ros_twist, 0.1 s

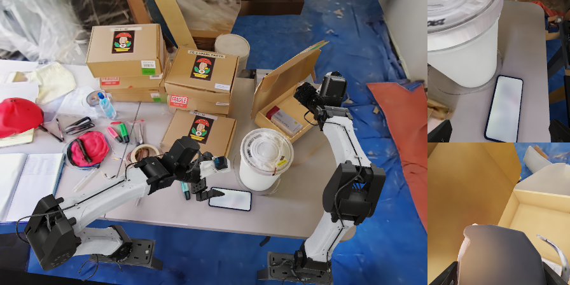R 570 -304 215, 83 8 -56, -25 -83 -50, 74. L 217 -7 176, 15 -77 -62, -99 -17 -2, 94. Camera -81 -5 916, 50 3 -86, 9 -100 2

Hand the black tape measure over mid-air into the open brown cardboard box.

right_twist: {linear: {x: 0.048, y: -0.086, z: -0.070}, angular: {x: -0.66, y: 0.27, z: -0.17}}
right_gripper: {position: 0.061}
left_twist: {linear: {x: -0.022, y: 0.004, z: -0.069}, angular: {x: 0.50, y: 0.03, z: -0.21}}
left_gripper: {position: 0.095}
